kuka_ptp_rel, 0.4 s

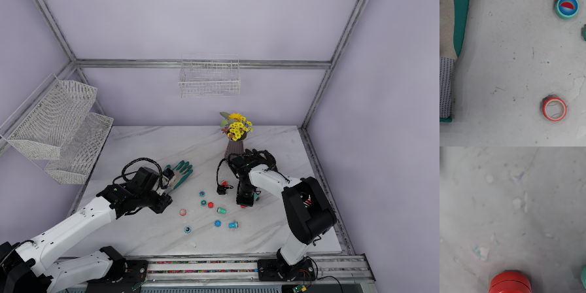R joints 28 96 59 -53 0 -52, 248 -166 42, 1 1 -100, 99 -17 1, 16. L joints -34 64 46 -43 1 2, 224 149 126, 41 -29 -87, -58 -81 0, 50. Camera -128 -52 866, 64 -1 -77, -1 -100 1

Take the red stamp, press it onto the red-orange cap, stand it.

R: PTP_REL {A1 -0.08, A2 -1.53, A3 0.56, A4 -1.54, A5 -0.27, A6 0.10}
R: GRIP(28.1)
L: PTP_REL {A1 -1.77, A2 2.38, A3 1.30, A4 0.54, A5 0.18, A6 1.35}
L: GRIP(49.7)
